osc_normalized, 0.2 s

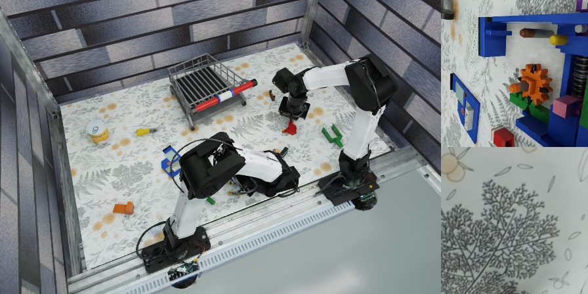R 310 -265 20, 17 -18 -97, -72 -70 0, 8. L 146 59 66, 77 25 -59, -50 -33 -80, 16. Camera -344 303 955, 55 -22 -81, -38 -92 0

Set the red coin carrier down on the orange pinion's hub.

[-0.013, 0.002, 0.116, -0.002, -0.001, 0.017, 0.98, 0.000, 0.000, 0.000, 0.000, 0.000, 0.000, 0.64]
